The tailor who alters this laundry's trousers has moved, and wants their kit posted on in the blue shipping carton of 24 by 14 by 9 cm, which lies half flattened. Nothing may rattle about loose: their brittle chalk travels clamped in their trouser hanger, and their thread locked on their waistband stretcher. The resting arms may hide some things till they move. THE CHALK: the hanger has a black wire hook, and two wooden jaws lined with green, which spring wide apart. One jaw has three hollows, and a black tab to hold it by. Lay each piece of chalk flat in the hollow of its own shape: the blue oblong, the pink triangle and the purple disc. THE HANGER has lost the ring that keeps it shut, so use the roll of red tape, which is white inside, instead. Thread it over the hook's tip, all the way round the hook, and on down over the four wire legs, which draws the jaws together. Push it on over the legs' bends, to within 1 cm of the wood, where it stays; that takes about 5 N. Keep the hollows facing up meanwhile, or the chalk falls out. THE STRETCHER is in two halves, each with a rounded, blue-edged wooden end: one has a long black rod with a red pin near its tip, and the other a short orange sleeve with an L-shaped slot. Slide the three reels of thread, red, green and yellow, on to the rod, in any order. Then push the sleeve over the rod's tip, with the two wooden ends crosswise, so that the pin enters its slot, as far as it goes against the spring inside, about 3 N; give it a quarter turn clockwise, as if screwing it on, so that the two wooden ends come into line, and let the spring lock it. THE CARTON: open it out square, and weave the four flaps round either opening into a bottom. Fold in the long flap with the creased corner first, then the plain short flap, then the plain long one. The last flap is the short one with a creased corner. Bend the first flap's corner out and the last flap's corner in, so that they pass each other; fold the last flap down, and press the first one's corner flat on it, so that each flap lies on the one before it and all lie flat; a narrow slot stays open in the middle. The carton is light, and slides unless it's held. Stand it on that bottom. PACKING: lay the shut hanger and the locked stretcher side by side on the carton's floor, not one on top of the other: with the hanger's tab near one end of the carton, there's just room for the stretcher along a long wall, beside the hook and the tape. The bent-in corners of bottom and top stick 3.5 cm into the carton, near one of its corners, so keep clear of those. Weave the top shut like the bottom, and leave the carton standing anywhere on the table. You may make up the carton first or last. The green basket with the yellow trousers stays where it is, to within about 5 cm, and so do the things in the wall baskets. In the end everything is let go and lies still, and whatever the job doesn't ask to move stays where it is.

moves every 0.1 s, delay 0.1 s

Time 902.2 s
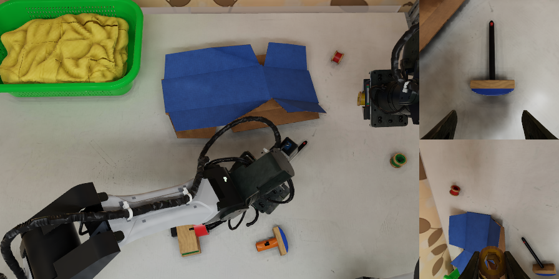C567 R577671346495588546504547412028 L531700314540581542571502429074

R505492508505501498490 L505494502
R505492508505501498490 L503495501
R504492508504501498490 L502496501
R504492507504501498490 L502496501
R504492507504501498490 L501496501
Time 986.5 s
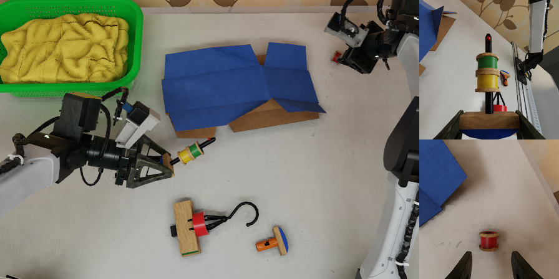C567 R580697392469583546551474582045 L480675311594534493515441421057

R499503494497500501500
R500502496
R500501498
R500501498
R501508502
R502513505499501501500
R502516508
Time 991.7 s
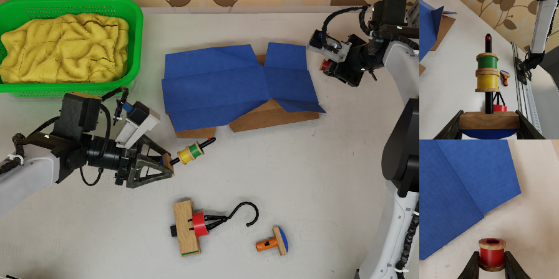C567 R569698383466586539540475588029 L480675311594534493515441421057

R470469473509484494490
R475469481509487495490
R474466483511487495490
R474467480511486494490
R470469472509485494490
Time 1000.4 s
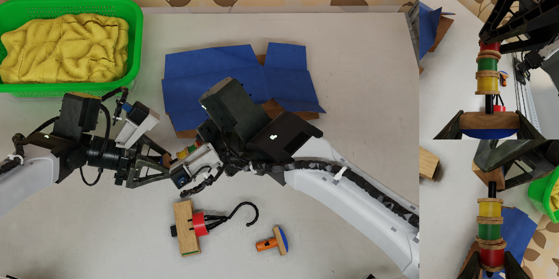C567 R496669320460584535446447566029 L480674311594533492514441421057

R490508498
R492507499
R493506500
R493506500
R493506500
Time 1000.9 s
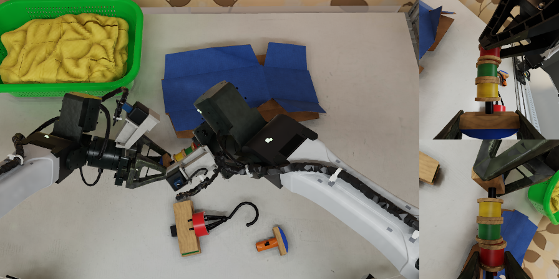C567 R495669320460584536447447566029 L480675311594534492515441421057

R493506499
R493506499
R493505499
R493505499
R493505499
R493505499
R493505499
R494504499
R496502499
R498500500 L501498499
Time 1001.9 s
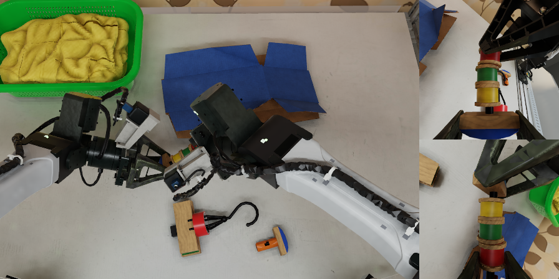C567 R494671319460585535446447566029 L480675311593535493516441421057

L501498499
L501498499
L501498499
L501498499
L501498499
L500498500
L500498500
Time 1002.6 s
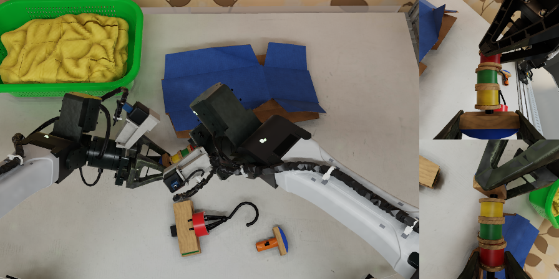C567 R493671319459585534446447566029 L480675311593535493516441421057

L500498500
L501498499
L501498499
R500499501500501500514 L501498499
R500499501500501500514 L501498499
R500499501500501500512 L501498499
R501499502 L501498499
R502499502 L501498499
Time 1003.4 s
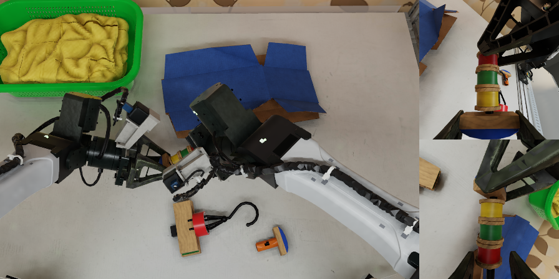C567 R493671319458584533446447566041 L480675311593535493516441421057

R502499502 L501498499
R508487497 L501498499
R515475491 L500498500
R515475491 L500498500
R526478482497502500507 L501498499
R534484475493502502507 L501498499
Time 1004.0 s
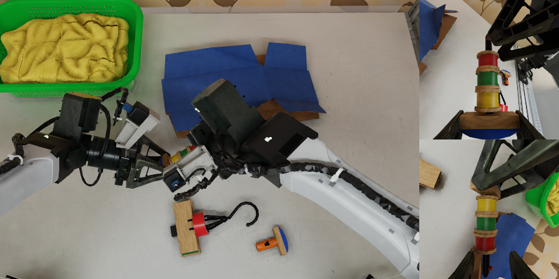C567 R494666318457584534447447565042 L480675311593535493516441421057

R541501470487504503515 L501498499
R543518467483504503512 L501498499
R539530466481504502507 L501498499
R535533466480503503512 L501498499
R533531466481503504512 L500498500
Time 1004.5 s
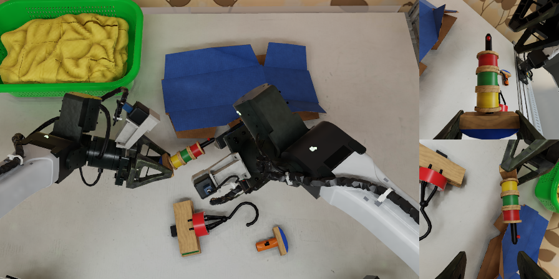C567 R507667310454585525453452575061 L480675311593535493516441421057

R532527466482503505506 L500498499
R532526465482503506507 L495496499500505502490
R532527464481503506507 L489494497499509505490
R531528464481502506500 L484494497498512508490
R530528463481501506500 L479502490495513510490
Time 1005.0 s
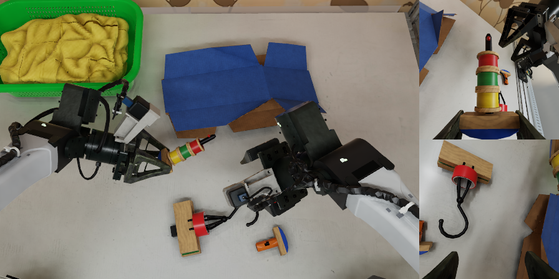C567 R519677302449585512463465586076 L479672314592538491514445418057

R530528461481501506500 L477508482492515512490
R529527461481500506500 L478507478491515512490
R529527459481500507500 L483505480491511508490
R526525459481500507500 L489505481492507505490
R523523460482499507500 L493505483492504502490
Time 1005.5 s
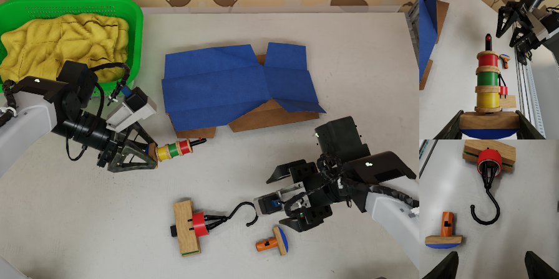C567 R532687295443582501472479594076 L473671314585549478509447416057

R517518463484498506500 L496505489493503501490
R512517465485497505500 L498504492494502500490
R508517466486497505500 L499504494494501500490
R505515467486498504500 L499504495494500499490
R504513469487498504500 L499504495494500499490
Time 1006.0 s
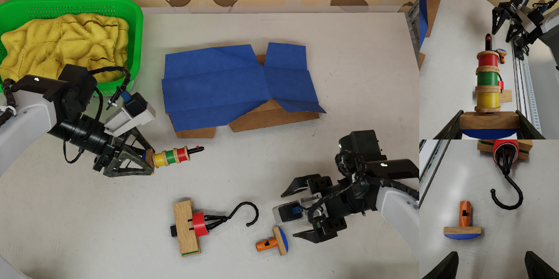C567 R538693290439579494475487596076 L472671311583550475508446416057

R503510472488499504500 L499504495494500499490
R503510472488499503500 L499504495494500499490
R502510472488499503500 L499504495494500499490
R502509472488499503500 L499504495494500499490
R502508474488500503500 L499503496494500499490
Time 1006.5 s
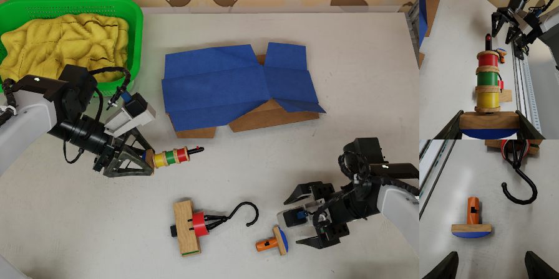C567 R540697287437577491475491596076 L472671311583550475508445417057

R501505476489499503500 L500502497495499499490
R499503477490499503500 L500500498497499499490
R498502477491499503500 L501498498
R498501477491499502500 L501498498
R499502477491500502500 L501498498
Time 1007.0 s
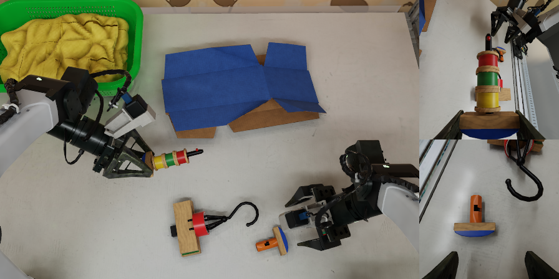C567 R541698286437577489475493597076 L471673310583550473508443418057

R499501478491500502500 L501498498
R499501478491500502500 L501498498
R499501479491499502500 L501498498
R499501479491499502500 L501498498
R499501479491500502500 L501498498
R499501479491500502500 L501498498
R499501479491500502500 L501498499
R498501479491500502500 L501498500
R498501479491500502500 L501498500
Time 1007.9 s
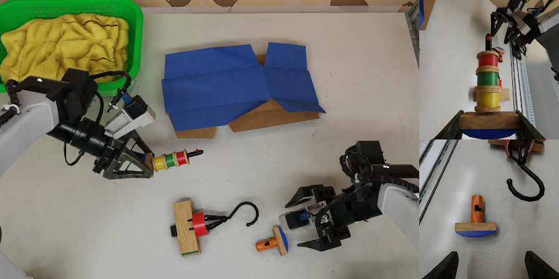C567 R541698286437577489475493597076 L471673310583549473508441420057

R498501479491500502500 L500498500
R498501479491500502500 L500498500
R498501479491500502500 L500498500
R499500481492499502500 L500498500
R499499485493499501500 L500498500
R500498490496500501500
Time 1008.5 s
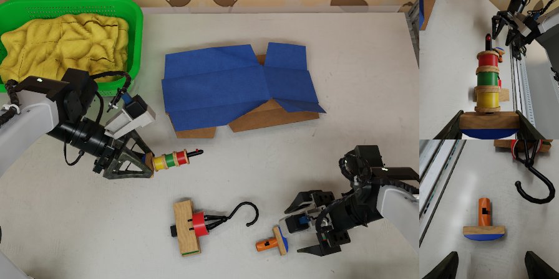C567 R540699283436575486475497597076 L471673310583549473508441420057

R500499493497500500500
R500499494
R500499494
R500499494
R500499494
R495505492
R490510491497499500500
R490511493
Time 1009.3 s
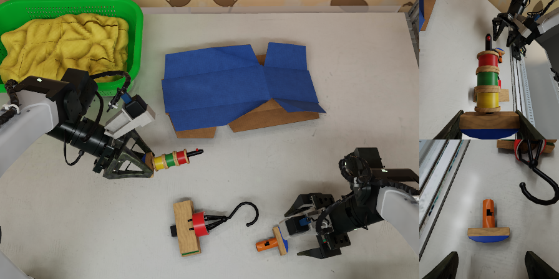C567 R540699281436575484475499597076 L471672310583548473508441420057

R490510499
R491510502
R491510501
R492509502
R492508503
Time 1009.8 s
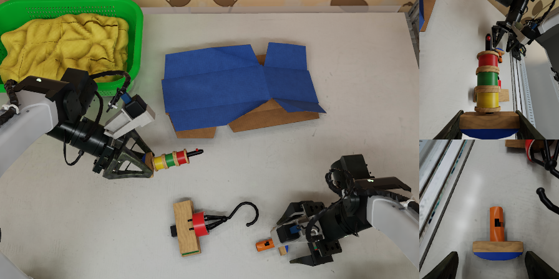C567 R537703278436575482474501597076 L471672310583548473508441419057

R492508503
R492508502
R494507502
R496505503
R497503503
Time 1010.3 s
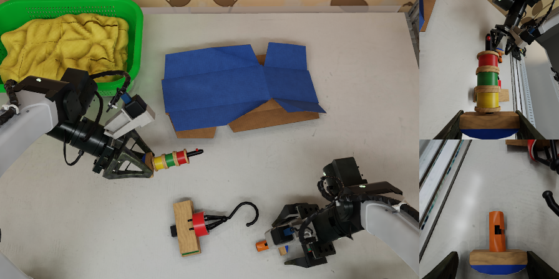C567 R535705278436575483475501597076 L471672310583548473508441419057

R497502502
R497502501
R498502501
R498502501
R498501501
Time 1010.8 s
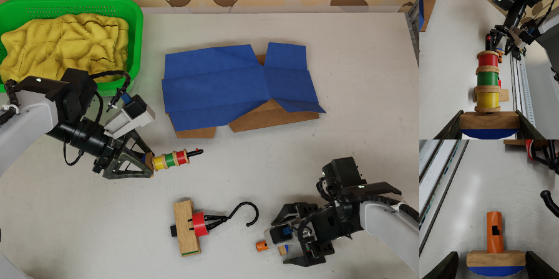C567 R534706278436575483475500597076 L471672310583548473508441419057

R498501501
R498501501
R498502501
R498502501
R499501501
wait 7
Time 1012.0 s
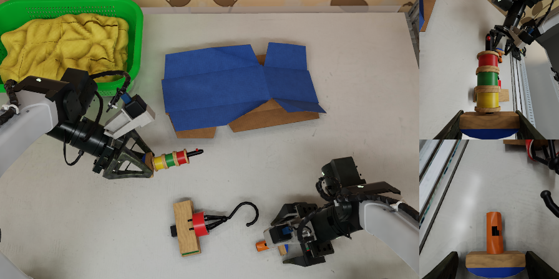C567 R534706278436575483475501597076 L471672310583548473508441419057

hold
R499500500500499500460
R500500500500499500460
R500500500500500500460
R501500501500500500460
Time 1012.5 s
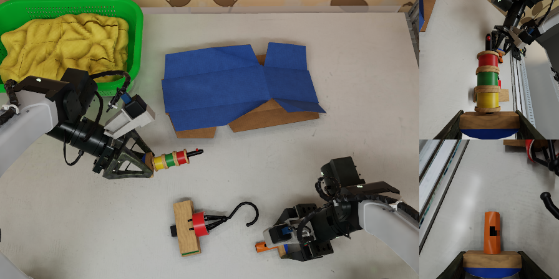C567 R534706278435574483475501597057 L471672310583548473508441419057

R501500501500500500460
R501500501500500500460
R500482504502499500490
R498464507504499500490
R495446518510499501490
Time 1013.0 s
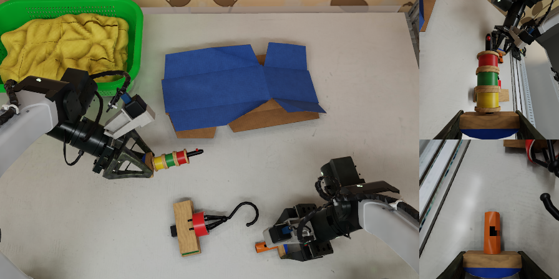C567 R533704279435574483475501597057 L471672310583548473508441419057

R492439523515498502490
R491440525516498502490
R490444525516498501490
R489448529518499502490
R489450533520499502490
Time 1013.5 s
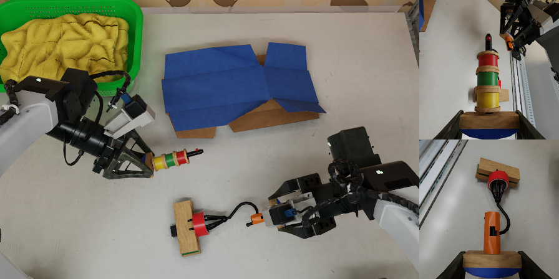C567 R528680291432573499471475592057 L471672310583548473508441419057

R490456536522500502490
R489459539524500502490
R489466542526500502490
R488470546529500502490
R488475550530500502490
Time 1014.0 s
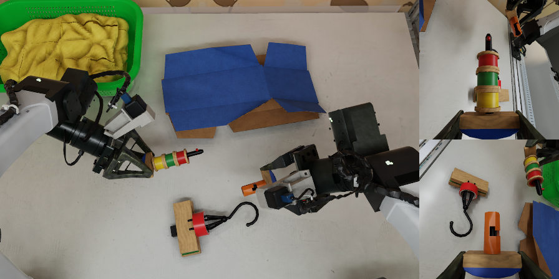C567 R524669301428569511470455584057 L471672310583548473508441419057

R488479552531500503490
R491481543526501502490
R491485540526501502490
R492490536524501501490
R492495534522501501490
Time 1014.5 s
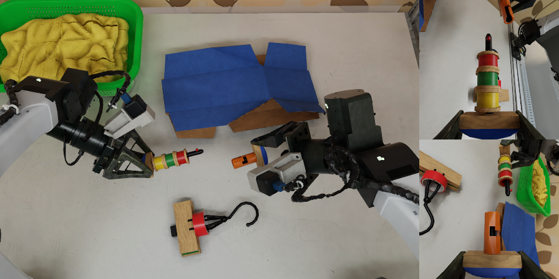C567 R519665313425561525471436571057 L471672310583548473508441419057

R494495531520502501490
R493492525517502501490
R492490519515502500490
R491491516512502500490
R492493514510503500490
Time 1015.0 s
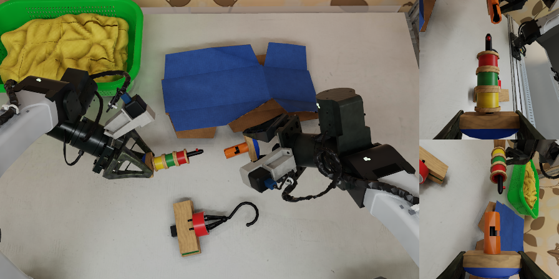C567 R516667318423557530471427562057 L471672310583548473508441419057

R493494513509504500490
R493494513509505500490
R495493513508505500490
R498492514508505500490
R501491514507505500490
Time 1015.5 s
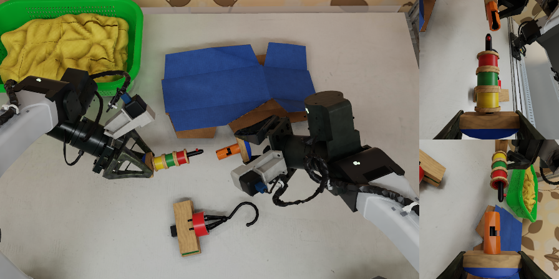C567 R513667318423556531470426560057 L471672310583548473508441419057

R501491513507505500490
R501491512507504501490
R501491512507504501490
R501491512507504501490
R501491512507504501490
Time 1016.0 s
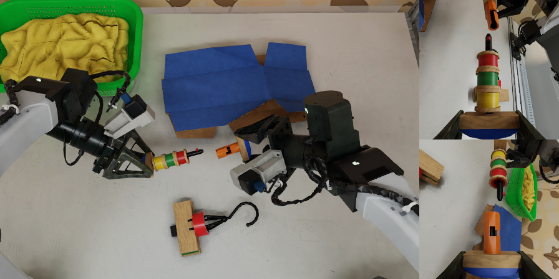C567 R513668318423556532470425559057 L471672310583548473508441419057

R501491512506504500490
R501491511506504500490
R501491511506504500490
R501491511506504500490
R501491511506504501490
R501491511506504501490
R501491510506503501490
R501492509506503500490
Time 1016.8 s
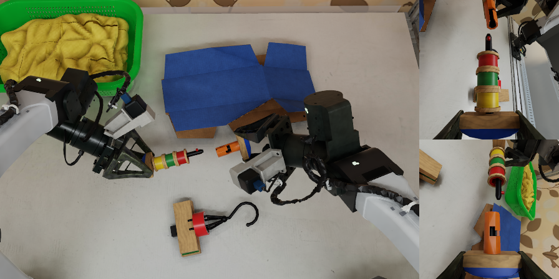C567 R513667319424556533471425559057 L471672310583548473508441419057

R501492509506503500490
R501492509506503500490
R501492508505502501490
R500492508505502501490
R500492508505502501490
